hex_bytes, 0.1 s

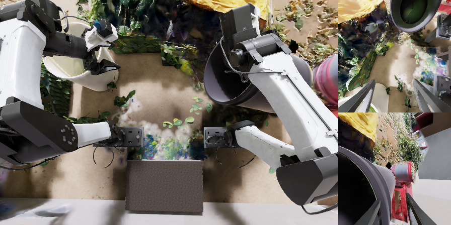R 283 460 279, 76 47 45, 56 -82 -8, 46. L -204 480 263, 62 76 17, 26 0 -96, 78. Camera 864, -5 99 15, 100 5 0

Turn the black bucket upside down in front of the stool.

83175D7AA80C8047F55D78008008008008008002A5
